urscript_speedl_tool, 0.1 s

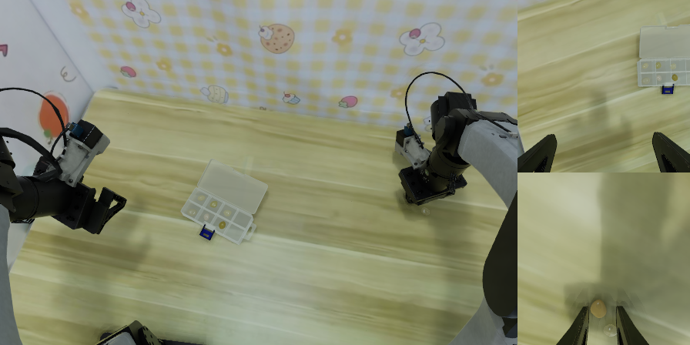R 284 708 260, -1 100 -4, 96 2 29, 27. L -297 554 222, 23 88 41, 88 -1 -48, 92. Camera 723, -5 91 41, 100 5 0

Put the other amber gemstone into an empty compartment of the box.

speedl(in_tool([0.000, 0.002, 0.033, -0.01, 0.02, 0.00]), a=5) # right
rq_move(178) # right
speedl(in_tool([0.000, 0.000, 0.000, 0.00, 0.00, 0.00]), a=5) # left
rq_move(1) # left
